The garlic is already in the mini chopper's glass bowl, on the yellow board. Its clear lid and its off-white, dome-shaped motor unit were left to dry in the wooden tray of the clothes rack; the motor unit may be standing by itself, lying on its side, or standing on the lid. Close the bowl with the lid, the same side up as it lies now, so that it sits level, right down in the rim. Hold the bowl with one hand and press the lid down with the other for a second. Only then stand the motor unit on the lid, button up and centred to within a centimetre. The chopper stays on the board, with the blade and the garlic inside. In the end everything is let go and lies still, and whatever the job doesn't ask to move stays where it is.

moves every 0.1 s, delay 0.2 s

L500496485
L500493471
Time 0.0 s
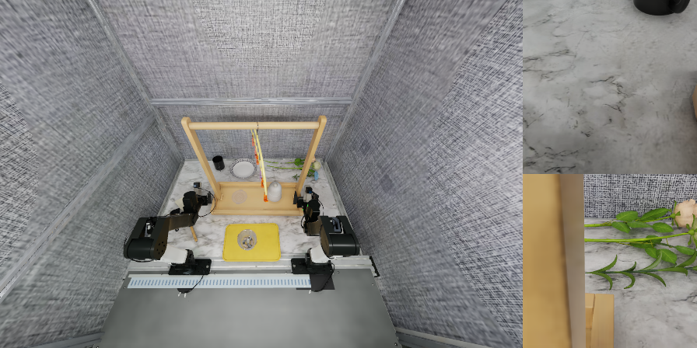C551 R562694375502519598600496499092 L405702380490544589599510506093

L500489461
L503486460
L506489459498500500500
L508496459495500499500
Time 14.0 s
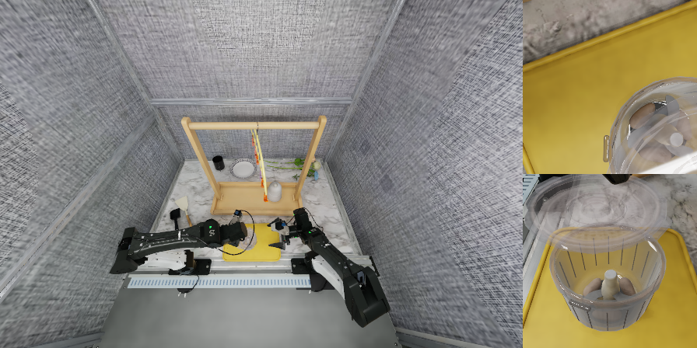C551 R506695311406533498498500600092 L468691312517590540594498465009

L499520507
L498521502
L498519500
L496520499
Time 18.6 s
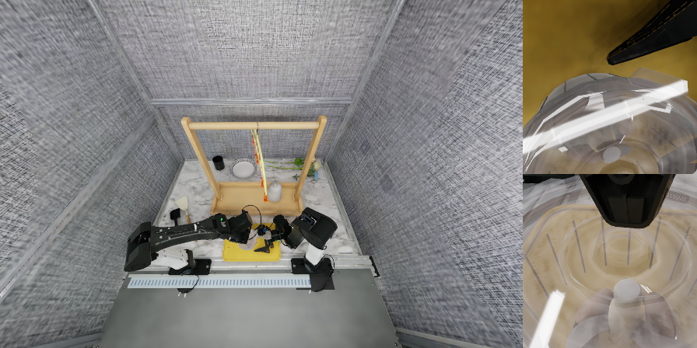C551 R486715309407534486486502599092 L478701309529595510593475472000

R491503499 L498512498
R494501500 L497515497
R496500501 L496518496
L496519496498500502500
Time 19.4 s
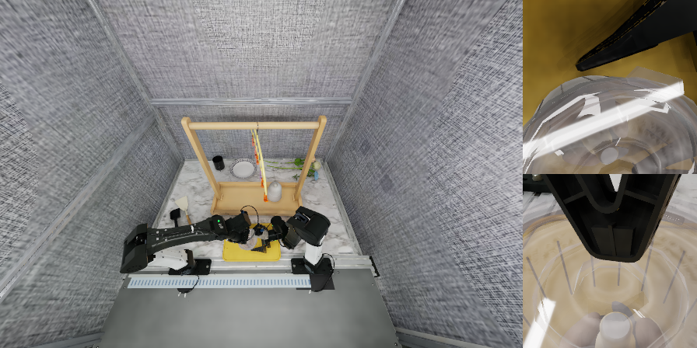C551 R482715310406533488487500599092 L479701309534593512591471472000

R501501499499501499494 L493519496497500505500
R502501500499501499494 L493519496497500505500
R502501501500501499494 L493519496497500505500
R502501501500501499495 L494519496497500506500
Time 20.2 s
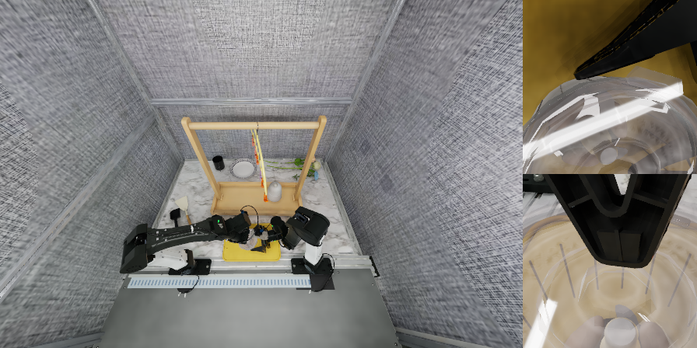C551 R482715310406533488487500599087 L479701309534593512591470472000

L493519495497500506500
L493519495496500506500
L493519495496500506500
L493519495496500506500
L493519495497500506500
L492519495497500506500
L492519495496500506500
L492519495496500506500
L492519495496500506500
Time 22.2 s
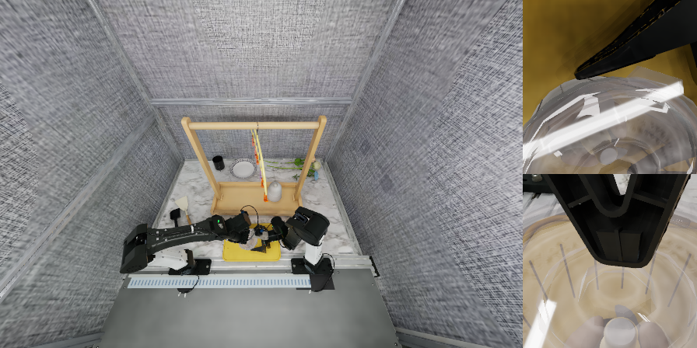C551 R482715310406533489488500599087 L479701309535593512591470472000

L502495499497500506500
R509494502 L502483499497500504500
R519490504 L502470499
R527485504 L494461500498499498500
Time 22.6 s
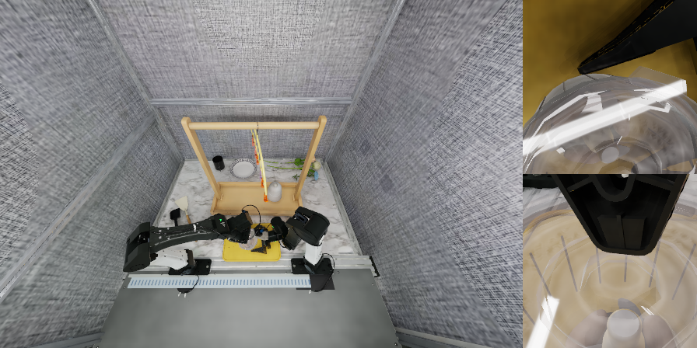C551 R483716309407534488488502599092 L479701310531595510592473472000

R528481502 L485458501497499495500
R521488496 L482468500497499496500
R521488491499498500500 L476470500495499492500
R522487489497499499500 L473474501494500489500
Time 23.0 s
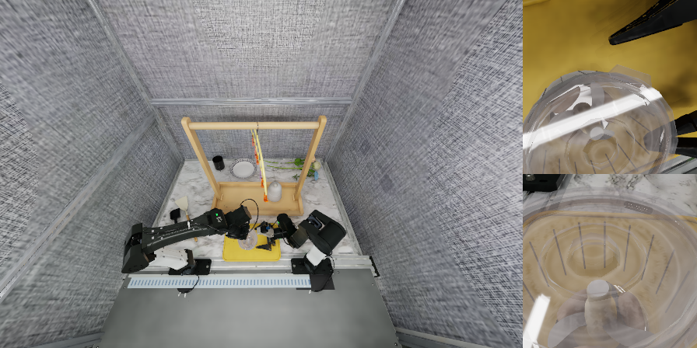C551 R490711313406533493492499600092 L478691311533594510592470475000

R524481491498501499500 L467474503493499486500
R524478494497502499500 L464476500493501485500
R526481493494503497500 L466478497491503484500
R526482493493504496500 L469480496491504484500
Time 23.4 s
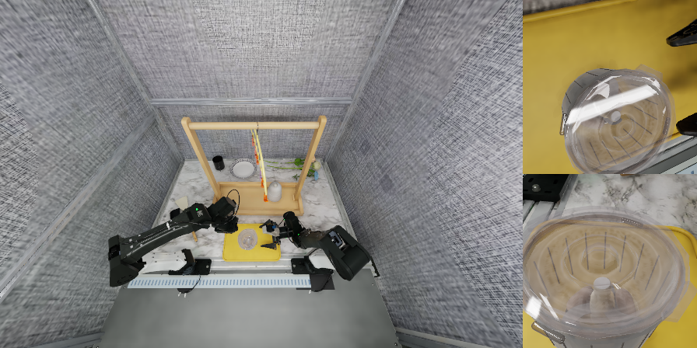C551 R497704313405531496494495600092 L468682315543590509589459483000

R526482501492507496500 L470479494491505483500
R527483507491509495500 L471478492492506482500
R528486511490510494500 L472476492492506482500
R527487517491512493500 L486479489495508485500
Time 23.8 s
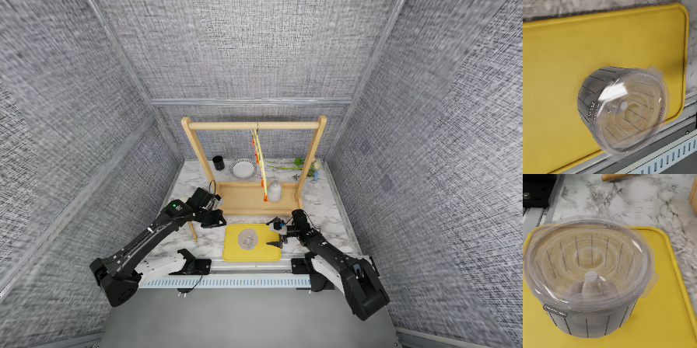C551 R505697315406533504503496600092 L455676319556583507583445493000

R526489521491513493500 L500482488498510489500
R520493517493511494500 L508487487500510492500
R519494522493513493500 L507490492501507494500
R520494528494516492500 L506490495501505495500
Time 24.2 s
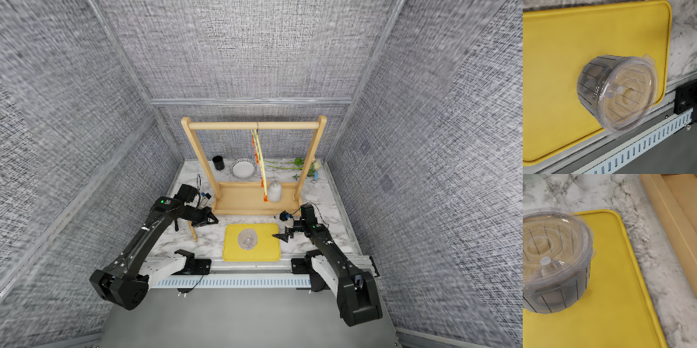C551 R514693323410540516519503598092 L448672319564577502577436497000

R518491527497514493500 L506491496501504496500
R517490533497517492500 L505492498501503497500
R517491536495519492500 L503495500
R514491531495517493500 L502498500
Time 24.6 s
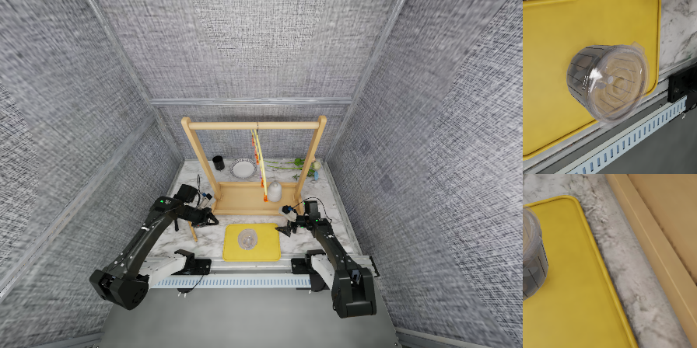C551 R519692330415547525532507594092 L449671317567574500574433493000

R514489536496519493500
R514487541496522492500
R511488535498518494500
R509486539499520493500
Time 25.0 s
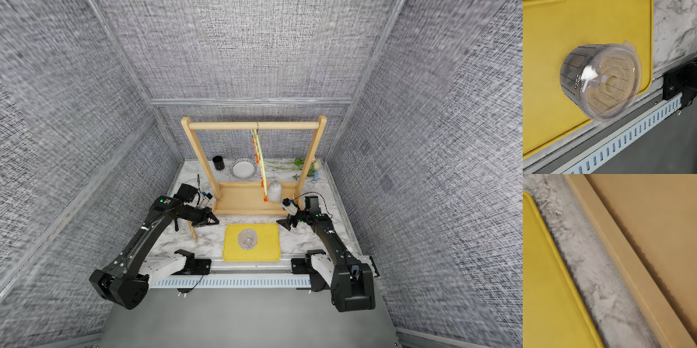C551 R523692339424555535547510588092 L449670317568573499573432492000

R507486541498521492500
R505483550497524490500
R505480555498527490500
R503482552498528490500
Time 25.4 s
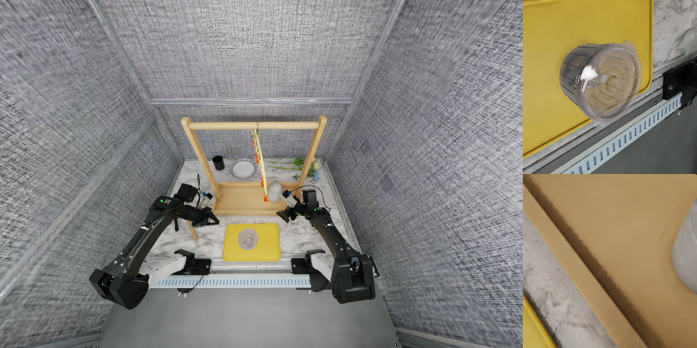C551 R525690349436564543563510577092 L449670317568573499573432492000

R502483546499526491500
R503484539500523493500
R505486527501518496500
R504488522501515496500
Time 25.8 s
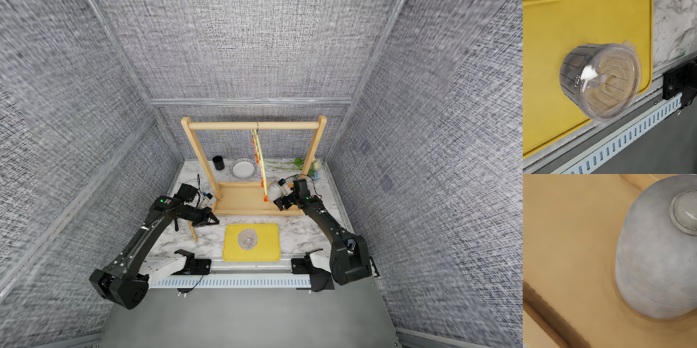C551 R524688362453572551578506562092 L449670317568573499573432492000

R502488519501513497500
R499487520501511497500
R500487518501510498500
R500487516502509498500
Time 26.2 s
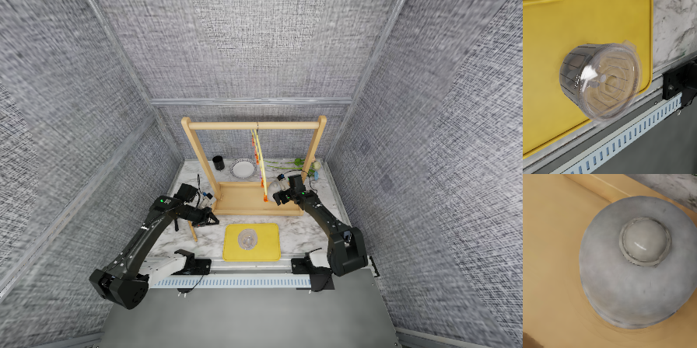C551 R525687368464575555585503552092 L449670317568573499573432492000

R499487514502509498500
R498487513502508498500
R498486514502508498500
R499487512502507499500
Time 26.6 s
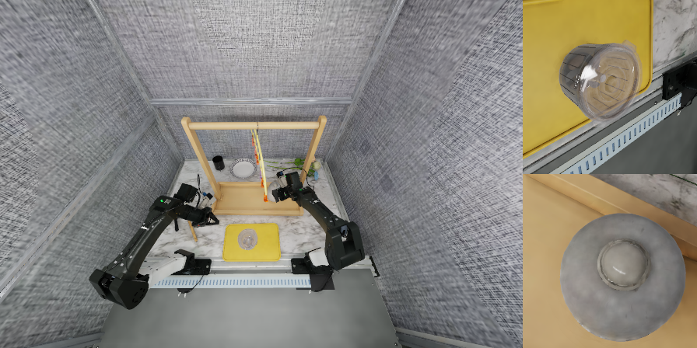C551 R525687372470577556589501546092 L449670317568573499573432492000

R500488509502505500500
R500489506503504500500
R500489506503503501500
R499489506504502501500
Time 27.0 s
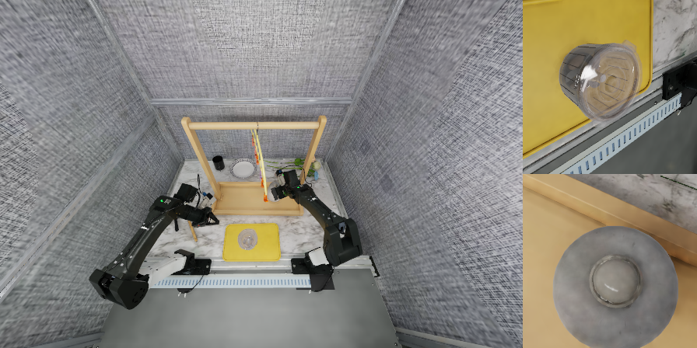C551 R524686374473578556590501543092 L449670317568574499573432492000

R498489506503502501500
R498489505503502501500
R498490505503501501500
R499496502
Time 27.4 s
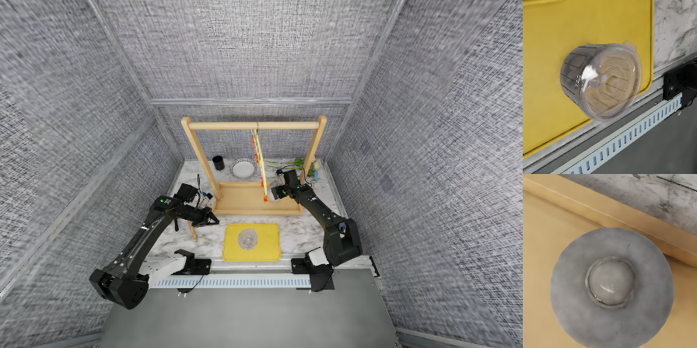C551 R524685374474578557591500541092 L449670317568574499573433492000

hold
hold
R497508506
R494517511
R492525516
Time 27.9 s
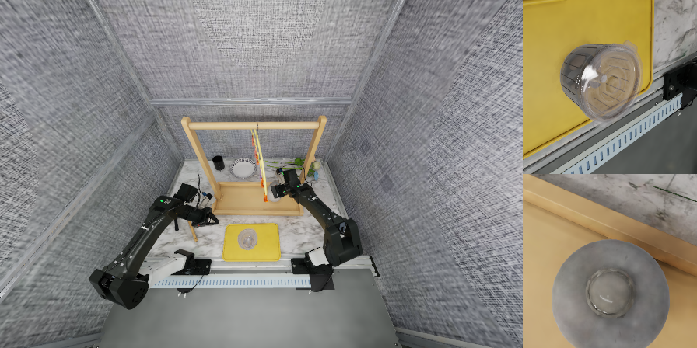C551 R524684375474577559591500541092 L449670317568574499573433492000

R492529516
R494527513
R496518508
R497516506
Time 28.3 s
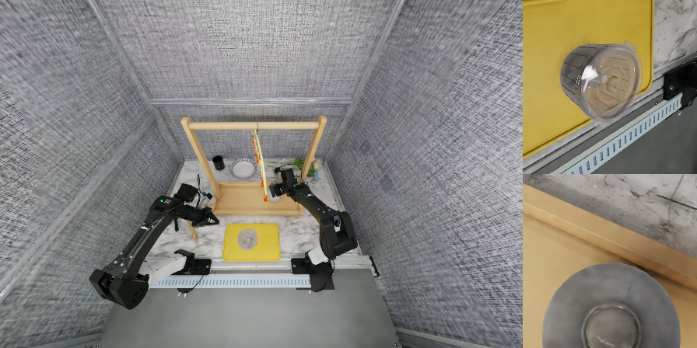C551 R522689380474576559591500541092 L449670317568574499573433492000

R497516504
R498518504
R498518503
R498518503
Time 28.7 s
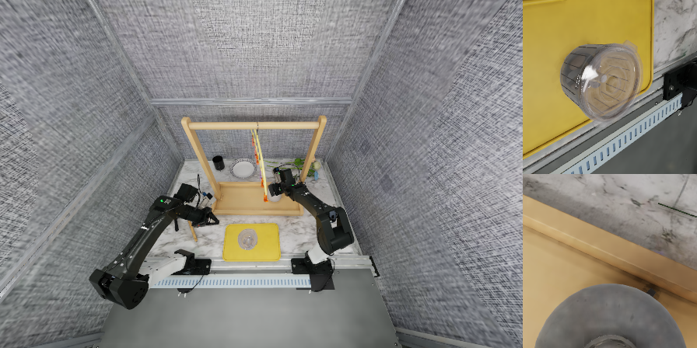C551 R521691383473575560591500541092 L449670317568574499573433492000

R498517503
R498517503
R499514501
R500511500
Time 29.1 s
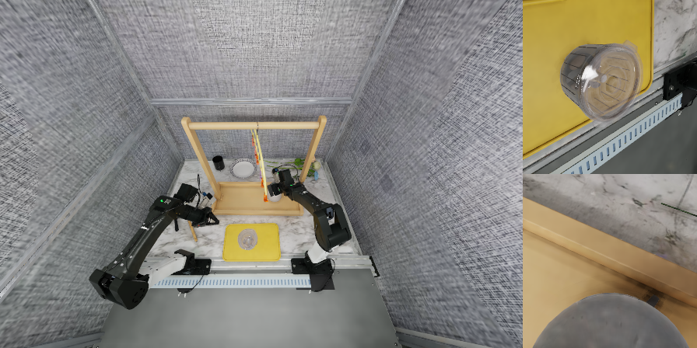C551 R520694385473575560591500541092 L449670317568574499573433492000

R500509499
R500509498
R501509497
R501510497
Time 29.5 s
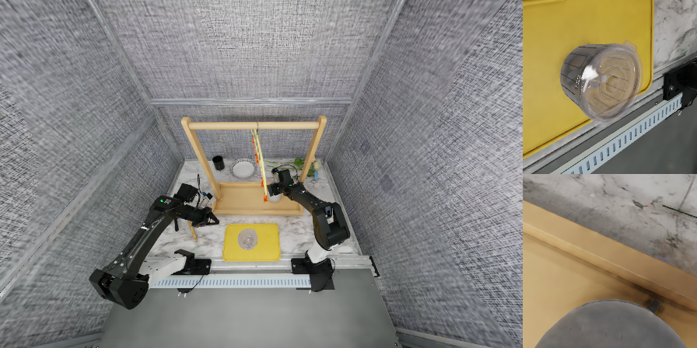C551 R519695386473575560591500541092 L449670317568574499573433492000

R501509497
R501508497
R501506497
R500502498
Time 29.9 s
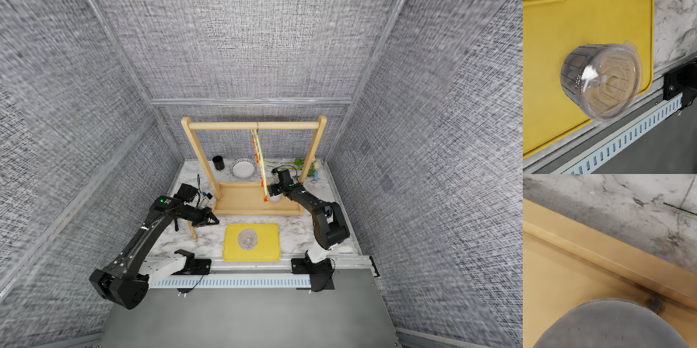C551 R520696385473576560591500541092 L449670317568574499573433492000

R500501499
hold
hold
R500499500501500499460
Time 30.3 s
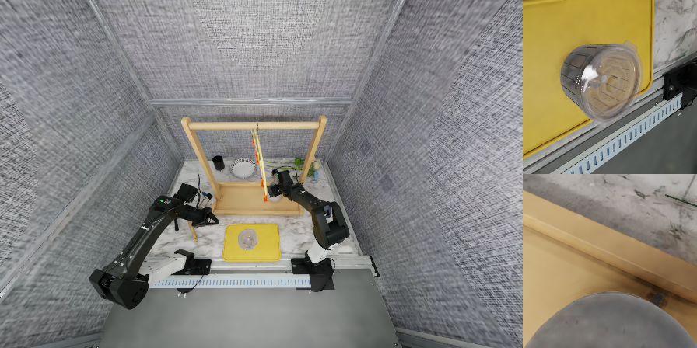C551 R520697385474576559591500541092 L449670317568574499573433492000

R500499500501500499460
R501499501501500499460
R501499500501500499460
R500500500501500500460
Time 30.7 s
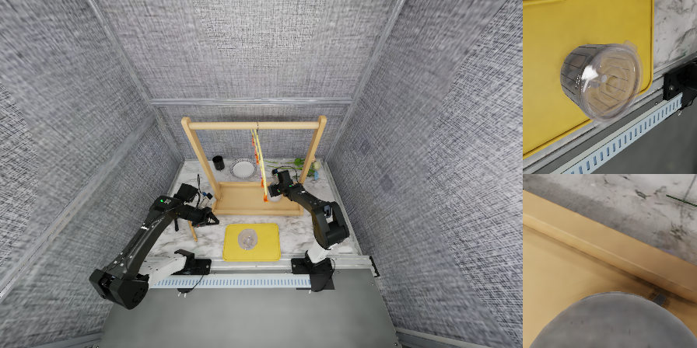C551 R519697385474576559591500541083 L449670317568574499573433492000

R501488499
R501477498
R505460494
R509444492
R512432483
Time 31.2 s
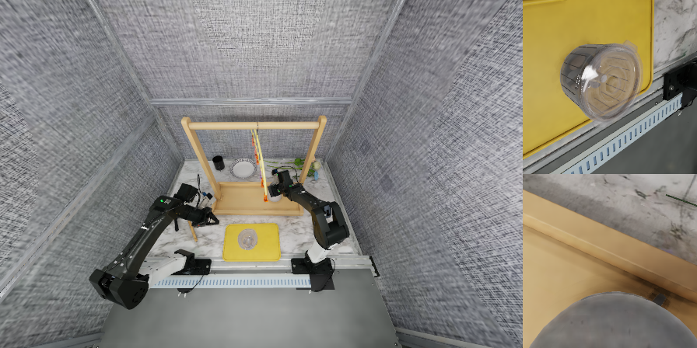C551 R520697384474577558591500541083 L449670317568574499573433492000

R513421479507499502490
R508428488510499504490
R507439484511499504490
R507453479510500504490
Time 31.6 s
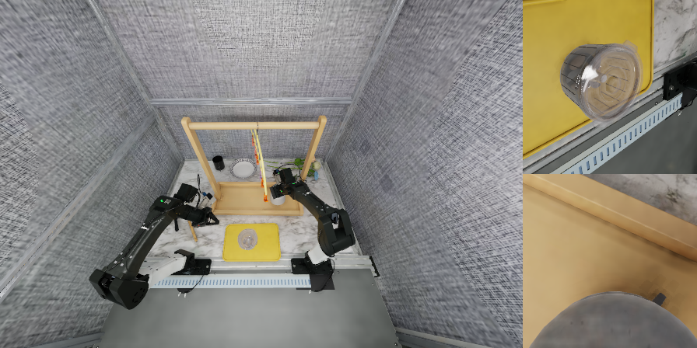C551 R523689376477582552591500541083 L449670317568574499573433492000

R508460469509500504490
R507466477508500504490
R504469475508500504490
R501471474508500504490
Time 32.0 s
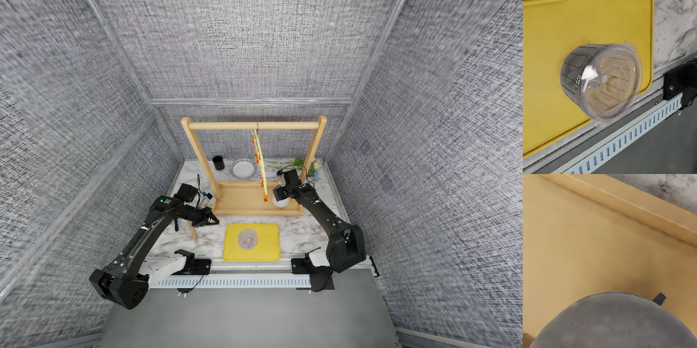C551 R526682367477581554591499541083 L449670317568574499573433492000

R502472465508500505490
R502471474508501505490
R501471475508501505490
R500473474508502505490
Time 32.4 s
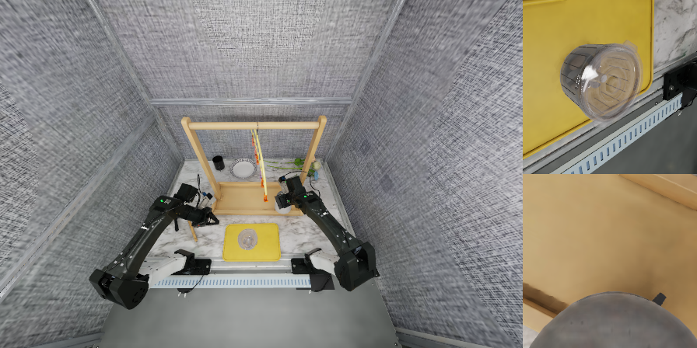C551 R528680355477581553591498542083 L449670317568574499573433492000

R500475465507502505490
R501475474507502505490
R501475474507503505490
R501476473506504505490
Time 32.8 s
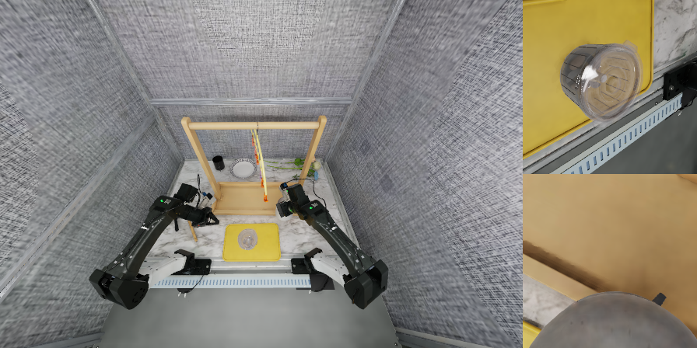C551 R528678344476580554590498544083 L449670317568574499573433492000

R500477466506503505490
R501475462506504505490
R502475463506505505490
R503478473505506504490
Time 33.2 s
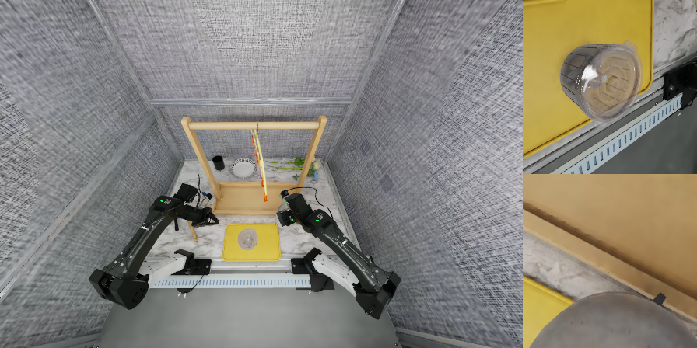C551 R527675332474580555589498546083 L449670317568574499573433492000

R504475475505508505490
R503470475506510505490
R495465471507509507490
R491462472507511509490
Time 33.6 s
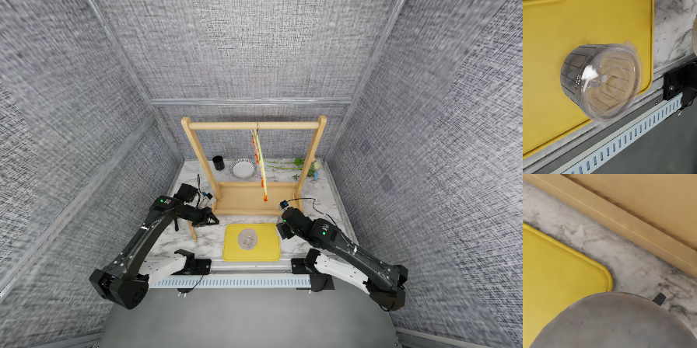C551 R526675318474581553587495549083 L449670317568574499573433492000

R498468488507515509490
R492475496506516507490
R486476499506516507490
R483474498507511508490
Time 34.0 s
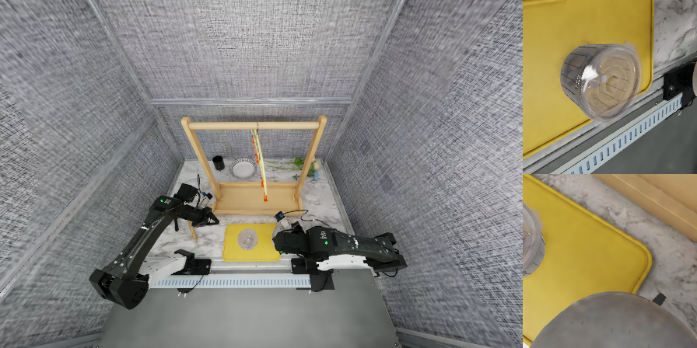C551 R520670306472581552585496553083 L449670317568574499573433492000

R473473499506509510490
R469476503506508509490
R470476505507507509490
R464477507507505509490
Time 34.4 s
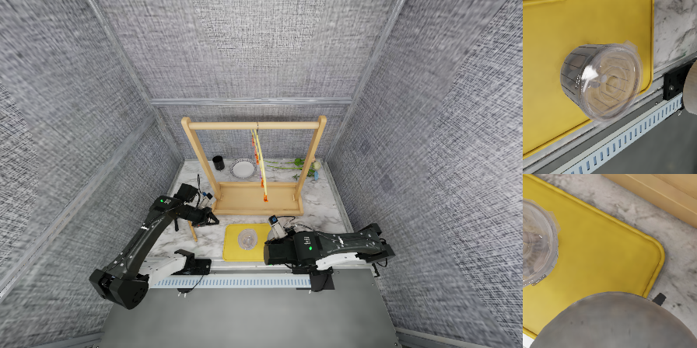C551 R513670302476581553588494548083 L449670317568574499573433492000

R460477510507504509490
R461476513507503509490
R458477518507502509490
R461477523506502508490
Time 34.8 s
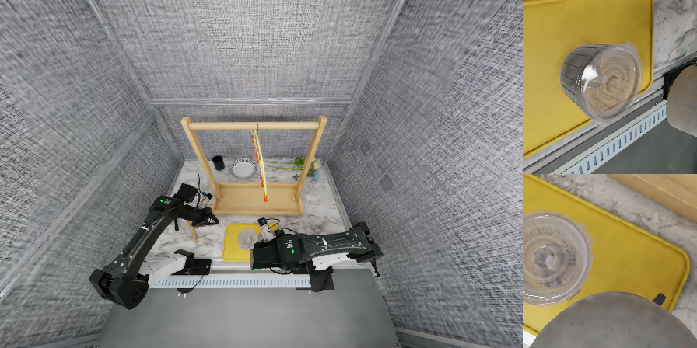C551 R502670300477581554588495546083 L449670317568574499573433492000

R463477524506501507490
R470477519506500507490
R475480516505499507490
R479481514504500507490
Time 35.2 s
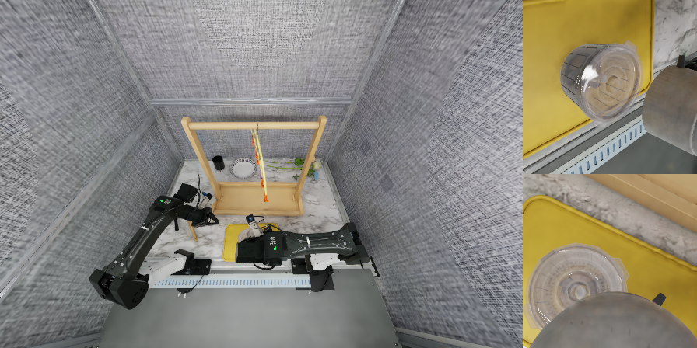C551 R491670304476580556589495545083 L449670317568574499573433492000

R480482515504501507490
R481482514504501507490
R483481512504501507490
R485480512504501507490
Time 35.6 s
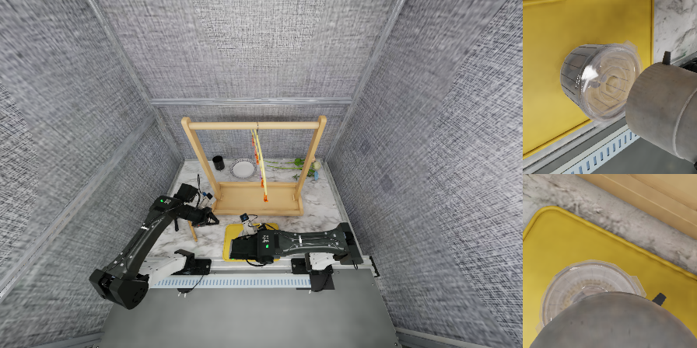C551 R485672306476579556588494547083 L449670317568574499573433492000

R486479512503501507490
R486479513503501508490
R486479513503502508490
R488478511504502508490
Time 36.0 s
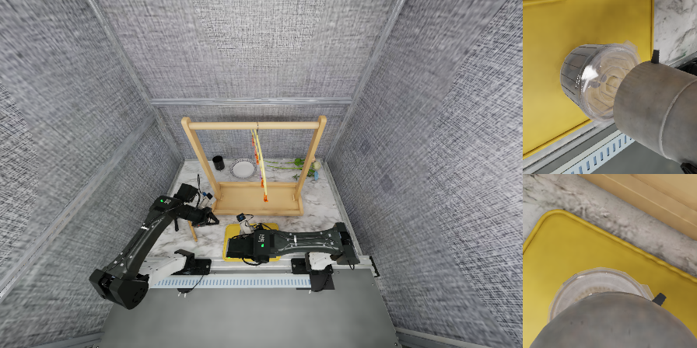C551 R482673307475579556588494548083 L449670317568574499573433492000

R490478510504502507490
R492477509504502507490
R493476509504502507490
R493476509504502507490
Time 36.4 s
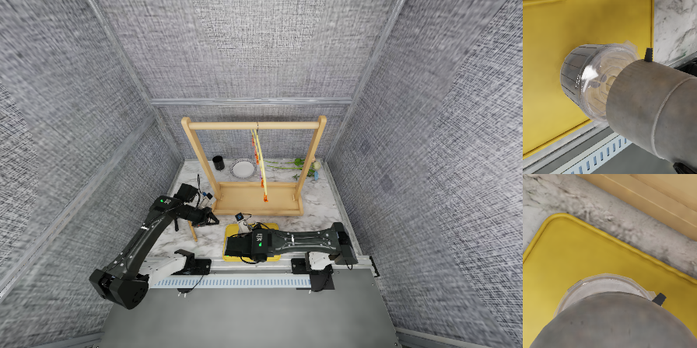C551 R481674307475579556588494548083 L449670317568574499573433492000

R493476509504502507490
R495479509503502506490
R499486508503502504490
R501492506503501502490
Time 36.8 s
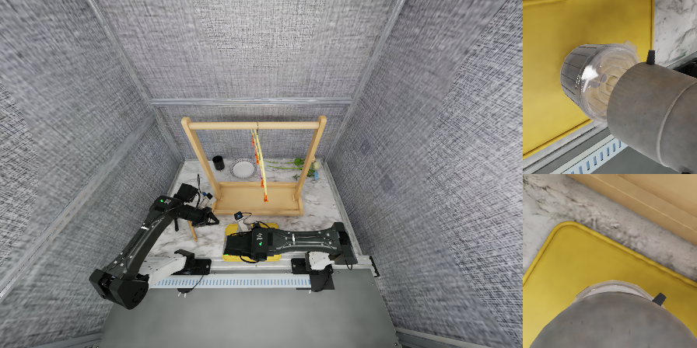C551 R479671308472578556588497548083 L449670317568574499573433492000

R502495503
R501496502
R501496501
R501497500
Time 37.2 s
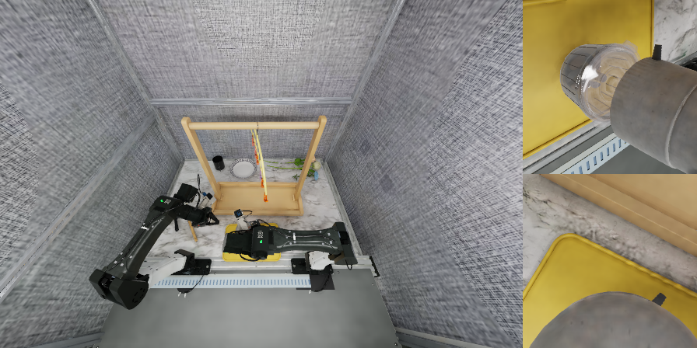C551 R479669309472577558588497547083 L449670317568574499573433492000

R501497500
hold
hold
hold
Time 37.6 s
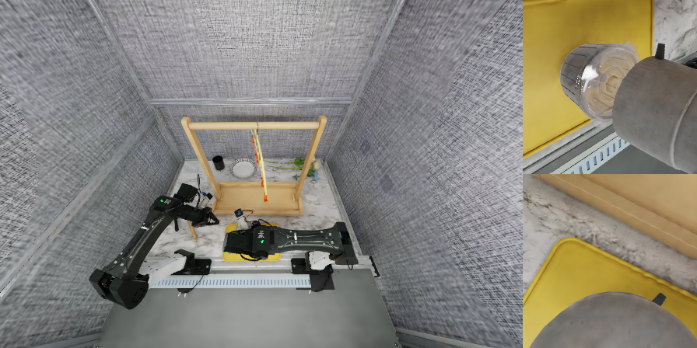C551 R479668310471576558588498547083 L449670317568574499573433492000

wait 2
R501512500
R502520500
R502526501
R502524501
